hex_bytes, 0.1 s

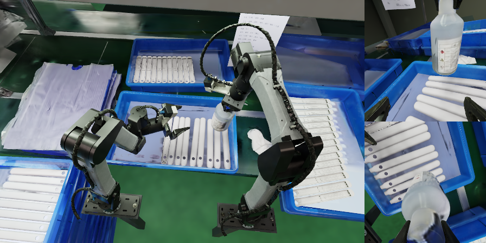R 174 600 445, -12 98 17, 45 -10 89, 37. L 13 700 455, 93 8 35, 33 19 -92, 93. Camera 874, 1 85 53, 100 -2 0

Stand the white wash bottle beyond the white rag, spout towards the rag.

7E180E7F77F27F1896FF3800800800800800800000
